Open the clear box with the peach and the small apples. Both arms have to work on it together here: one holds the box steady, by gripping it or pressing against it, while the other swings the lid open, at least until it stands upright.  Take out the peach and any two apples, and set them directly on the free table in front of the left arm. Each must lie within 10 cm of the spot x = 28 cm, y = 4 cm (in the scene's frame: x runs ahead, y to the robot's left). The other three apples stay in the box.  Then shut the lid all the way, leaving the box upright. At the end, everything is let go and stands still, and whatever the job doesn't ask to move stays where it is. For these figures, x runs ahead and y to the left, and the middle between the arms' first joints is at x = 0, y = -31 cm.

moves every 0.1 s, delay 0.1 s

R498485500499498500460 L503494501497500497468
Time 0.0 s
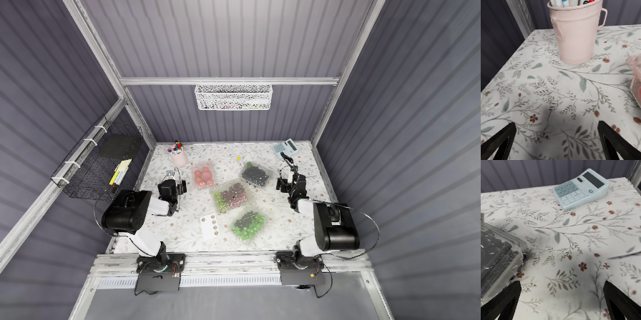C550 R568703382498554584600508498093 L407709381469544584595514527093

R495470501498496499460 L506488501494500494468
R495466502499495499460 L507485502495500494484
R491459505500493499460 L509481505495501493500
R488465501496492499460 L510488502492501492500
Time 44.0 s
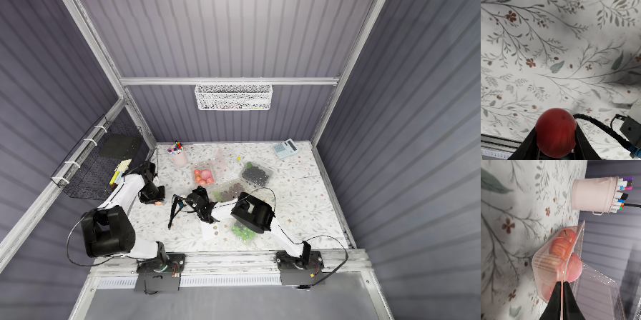C550 R446708372471534589488406532004 L402699343493600505596505528034

L493523480503500503500
L494513489504500503500
L494512502506501504500
L495512510507502504500
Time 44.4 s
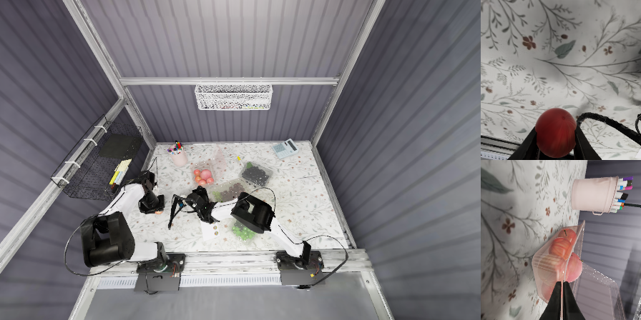C550 R446708372471534589488406532004 L402706335493600502595506530034

L495516509506503503500
L496515508505502503500
L496513508504502503500
L496511508504502503500
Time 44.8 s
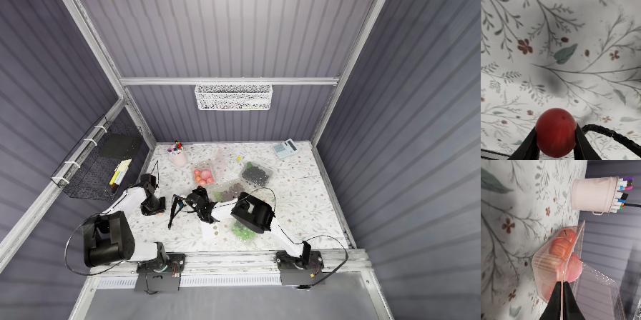C550 R446708372471534589488406532004 L402711335492600504595506529034

L496509508503502502500
L496508508503502502500
L497508507503502502500
L497508506503502502500
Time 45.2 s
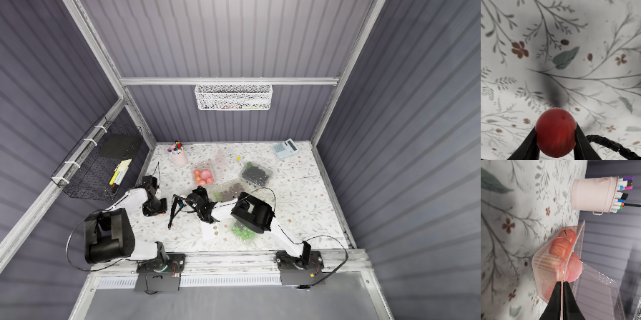C550 R446708372471534589488406532004 L401715336492600505595506529034

L497506505503502502500
L497503506503502502500
L497501506502502502500
L497500505502502502500
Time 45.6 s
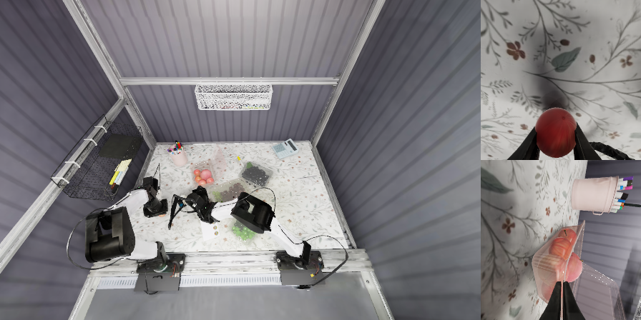C550 R446708372471534589488406532004 L401717336492599506595506529034

L498499504502502502500
L498499504502502502500
L498499503
L498499502
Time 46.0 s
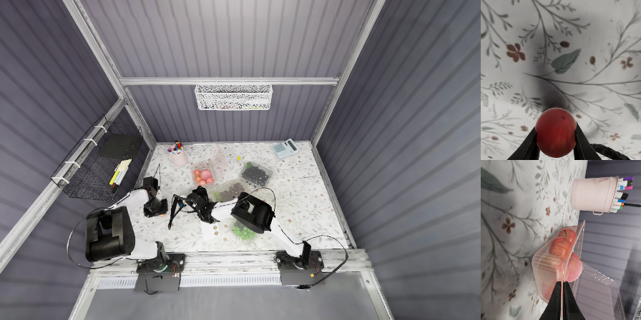C550 R446708372471534589488406532004 L401717337491599506596507529034

hold
hold
hold
hold
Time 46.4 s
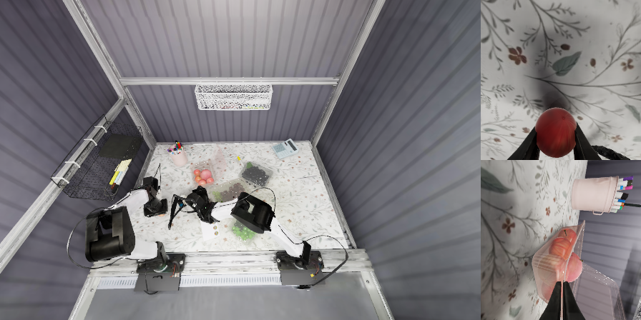C550 R446708372471534589488406532004 L401717337491599507596507528034

L501499500500500500522
L501499501500500500522
L500499501500500500513
hold
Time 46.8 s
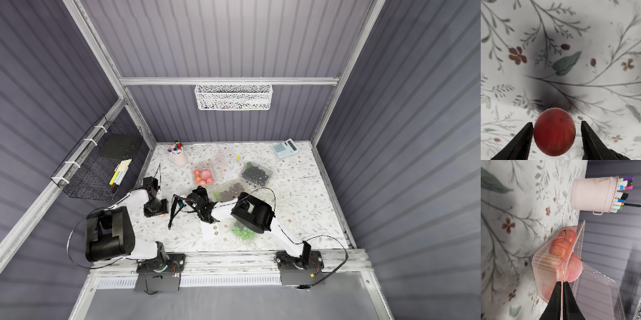C550 R446708372471534589488406532004 L401717337490599507596507528055

hold
L500499501
L500481501
L500464502
L500448510
L501443516500501500500
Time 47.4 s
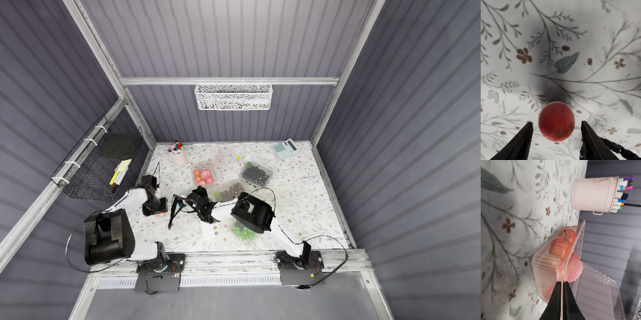C550 R446708372471534589488406532004 L400709339490599510596507528055

L504461522497503499500
L507479525495504498500
L508495529493504497500
L506500521494503497500
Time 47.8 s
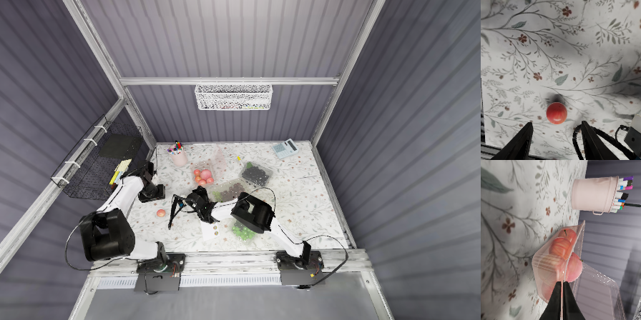C550 R446708372471534589488406532004 L400698349489599512597507525055

L511498525496504497500
L517497529498505497500
L523498537498506497500
L519500528498504497500
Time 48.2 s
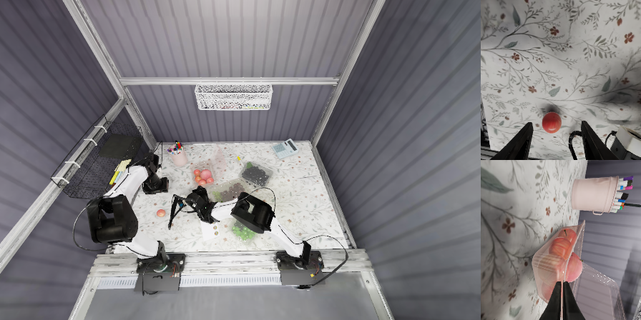C550 R446708372471534589488406532004 L404696360491599510598508518055

L522501525498503497500
L526501524498503496500
L533501530498504496500
L527503523498502496500
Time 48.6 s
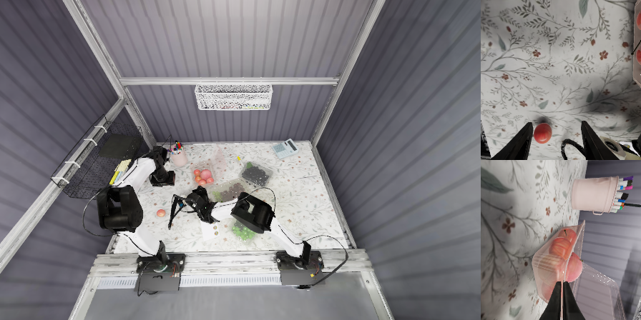C550 R446708372471534589488406532004 L411696369492599511599507511055

L528504520497502496521
L531505519497502497521
L536504525497503497510
L531505519497502497500
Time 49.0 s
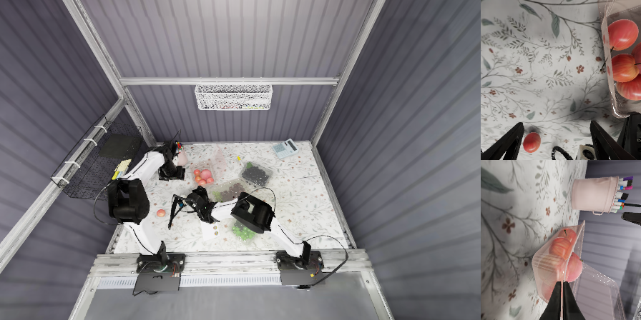C550 R446708372471534589488406532004 L420696377494599512600506506076

L531506516497502497500
L533506514497502496500
L539507518497503496500
L534507514497503497500
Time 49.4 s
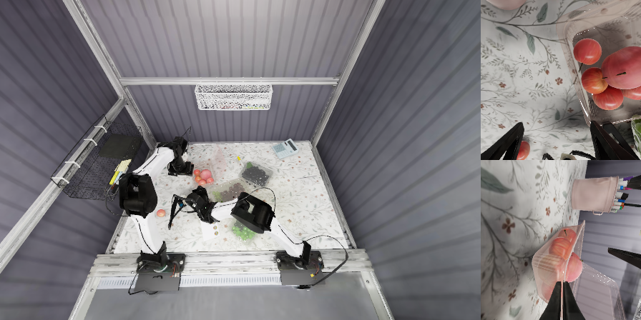C550 R446708372471534589488406532004 L428696383495599512600505501076

L534508513496503497500
L531508511496502497500
L531508513496502497500
L528509510496501497500
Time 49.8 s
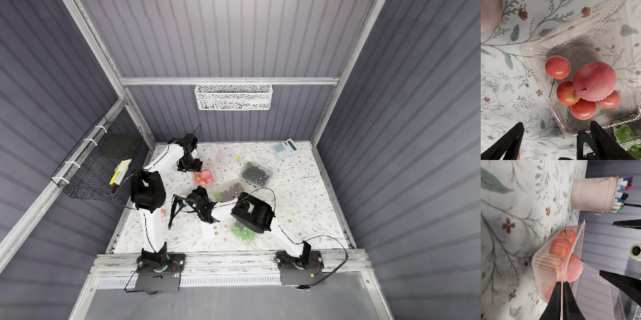C550 R446708372471534589488406532004 L439696390497599513600503495076

L523509505496501498500
L518508503496500498500
L515508502496500498500
L514508503496500498500
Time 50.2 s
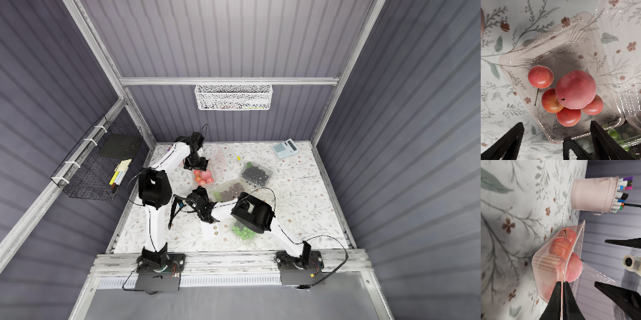C550 R446708372471534589488406532004 L445697392499599513600502493076

L514509502496500498500
L513509502496500498500
L513509502496500498500
L513509502496500498500
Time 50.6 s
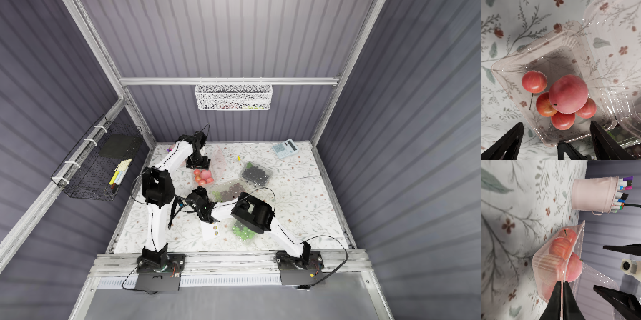C550 R446708372471534589488406532004 L448697394499599513600502491076

L512509501496499499500
L509509499496499499500
L507509497496499499500
L504509497496499499500
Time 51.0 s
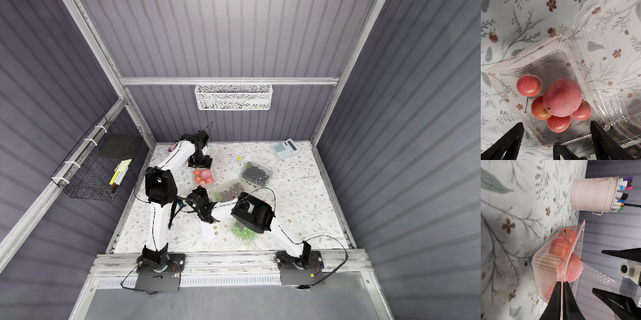C550 R446708372471534589488406532004 L450697395499599513600502490076

L504509498496498499500
L504509498496498499500
L504508499497498499500
L504508498497499499500
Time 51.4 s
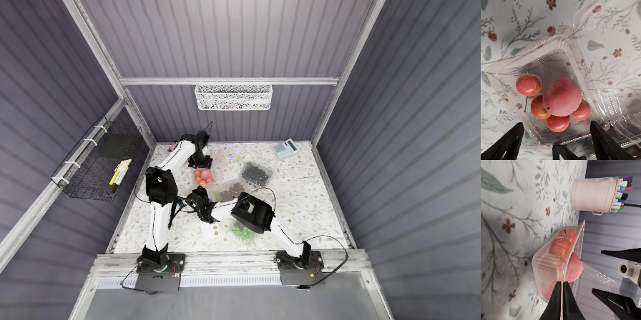C550 R446708372471534589488406532004 L450697395499599512600502491076

L503505498
L503502499
L501500500
hold
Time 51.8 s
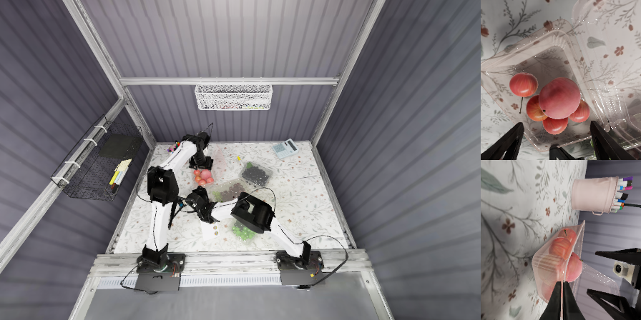C550 R446708372471534589488406532004 L451699394500600509600501492076

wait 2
L499509498499500500500
L498518496
L498519495
L499520498
L501512505
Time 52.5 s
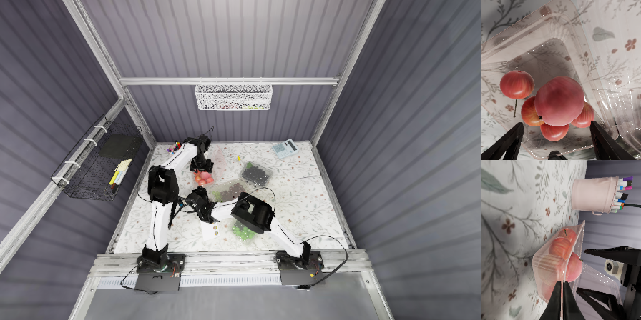C550 R446708372471534589488406532004 L450705391499600505600501492076

L501511507
L500511505
L500512502
L499512501
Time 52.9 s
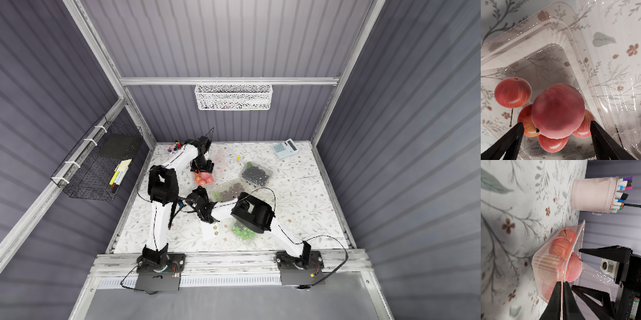C550 R446708372471534589488406532004 L451707394500600508600501492076

L499514501
L499516500
L499516500
L499515500
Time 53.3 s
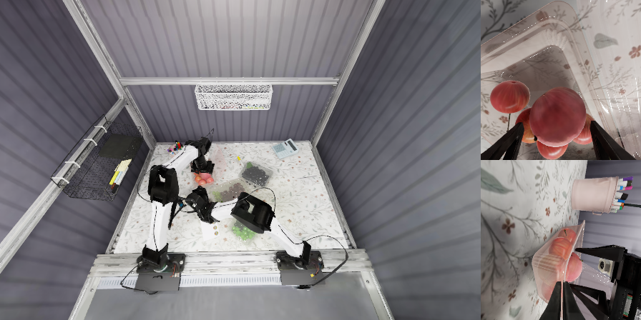C550 R446708372471534589488406532004 L451709394500600509600501492076

L499512499
L498510499
L498508498
L498508498
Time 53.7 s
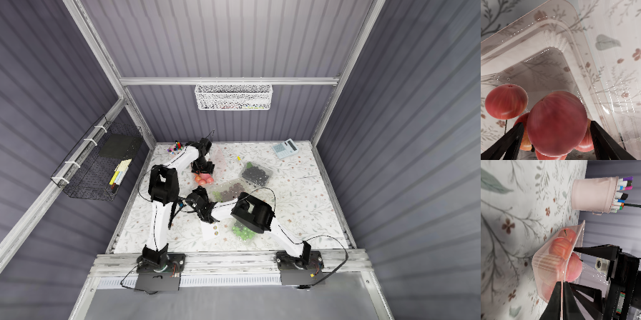C550 R446708372471534589488406532004 L451711394500600509600500492076

L498508497
L498508497
L498506498
L499503500
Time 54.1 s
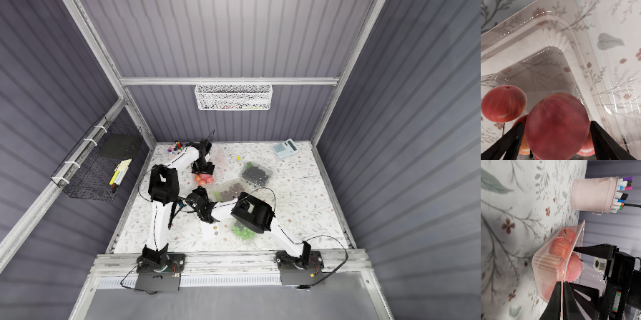C550 R446708372471534589488406532004 L451712394500600508600501492076

hold
hold
L499501499499500500495
L500501499499500500495
L500500499499501500493
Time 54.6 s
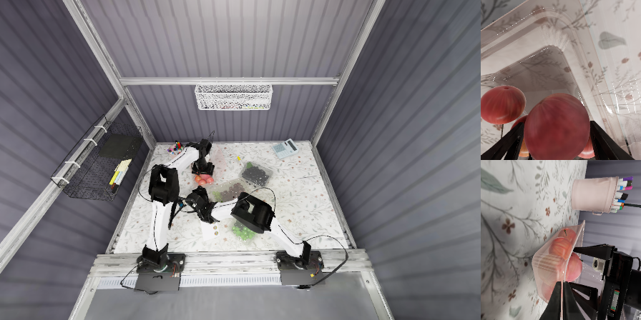C550 R446708372471534589488406532004 L451713394500600508600500492071

L500499500500501500493
L500499500499500500493
L500499500499501500493
L500499499499501500493
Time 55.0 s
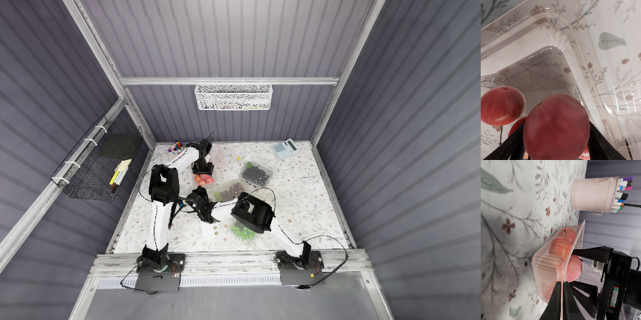C550 R446708372471534589488406532004 L451713394500600508600500492061

L500498499500501500493
L500497499500500501493
L500497500500500501493
L499497500500500501493
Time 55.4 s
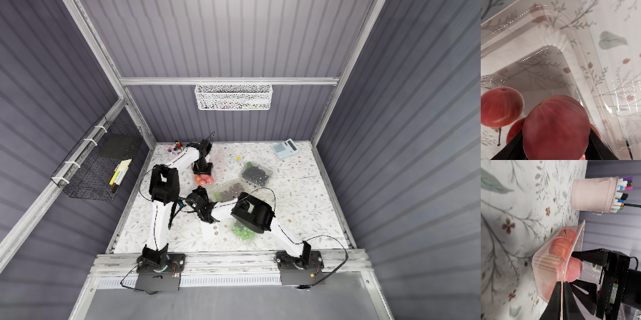C550 R446708372471534589488406532004 L451713394500600507600500492054

L499498501500500500493
L499499501501500500493
L499499501501500500495
L500499501501500500506
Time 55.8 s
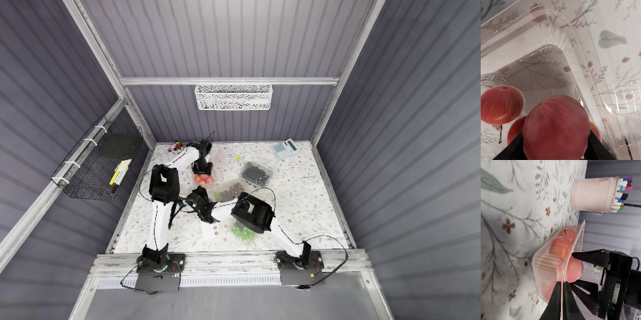C550 R446708372471534589488406532004 L451713394500600507600500492052

L500486501
L500472501
L499457501502500500500
L499449500504500499500
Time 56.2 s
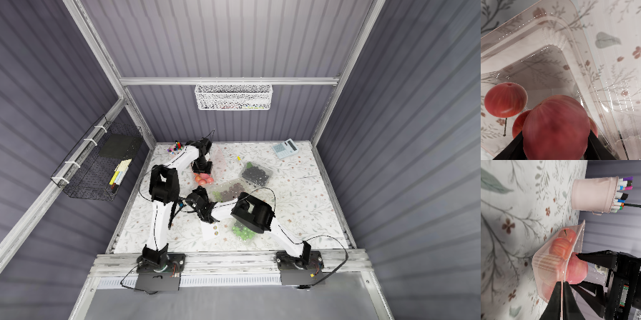C550 R446708372471534589488406532004 L451707395501600509600500492052

L483454490503500501500
L468457481503499502500
L457465478503498504500
L451473479504497505500
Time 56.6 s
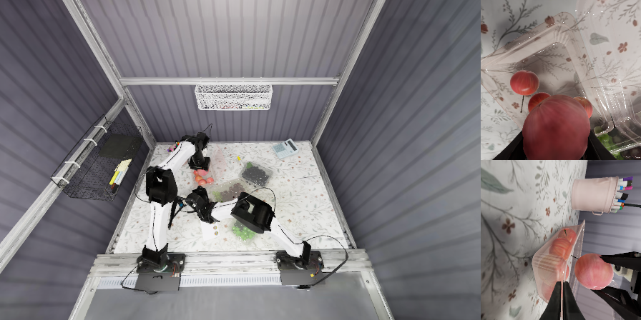C550 R446708372471534589488406532004 L446697391500600508600501492052

L452483482504498506500
L455491483503499506500
L457492486504500506500
L457490487505499506500
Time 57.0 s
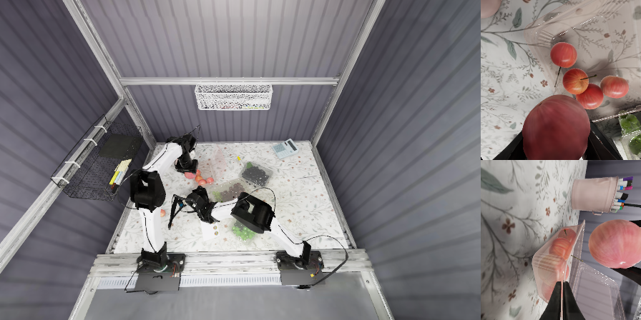C550 R446708372471534589488406532004 L431696383494600505600506495052

L457489485506499506500
L457489484506500506500
L457490483506500506500
L458491483506500507500
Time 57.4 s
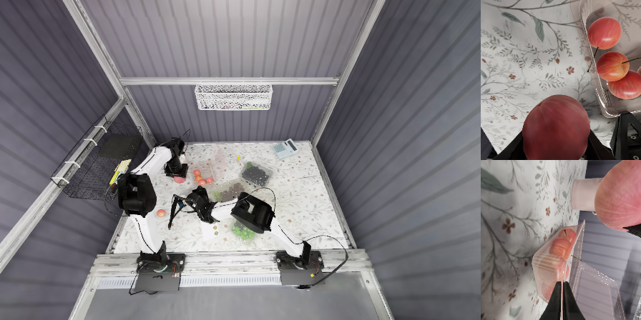C550 R446708372471534589488406532004 L418696376490599505599510498052

L459493481505500507500
L460494480505500508500
L462496477505499507500
L465498474505499507500
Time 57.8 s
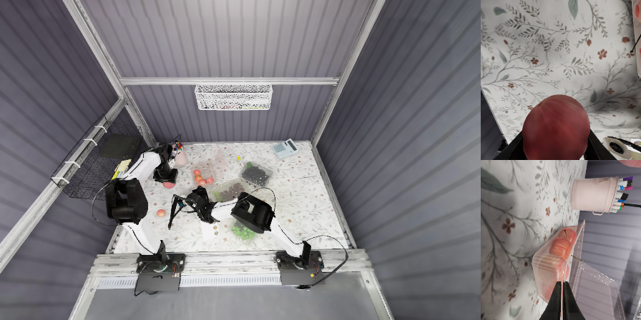C550 R446708372471534589488406532004 L406696368485599504599515499052

L466499473505500507500
L470504473505500508500
L473510475505500508500
L477512479505500507500
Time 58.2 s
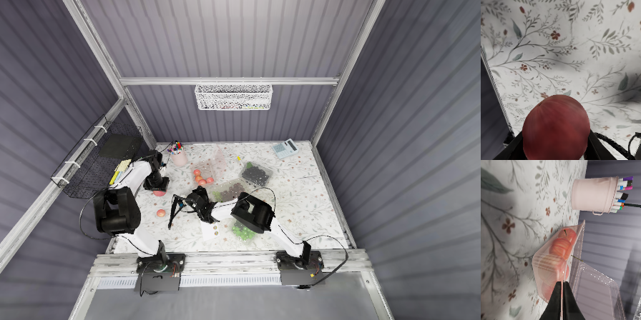C550 R446708372471534589488406532004 L397700356480598503598520501052

L484515490506500506500
L489515500506500505500
L493515506507501504500
L493513508506500503500
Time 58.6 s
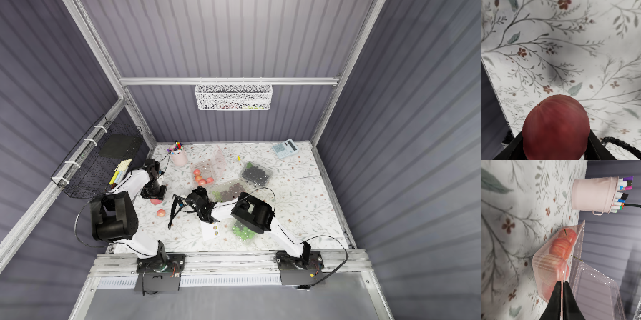C550 R446708372471534589488406532004 L394706351478597502597522501052

L494512506505500503500
L494510506505500502500
L495512503503500502500
L495512502502499502500
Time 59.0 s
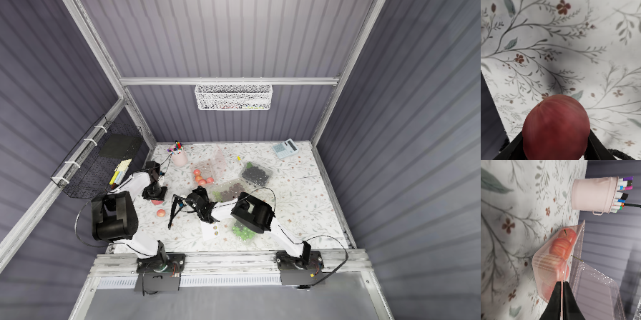C550 R446708372471534589488406532004 L394709352477597505597523501052

L496512502
L496511502502499502500
L496508501502499502500
L496505501502499502500
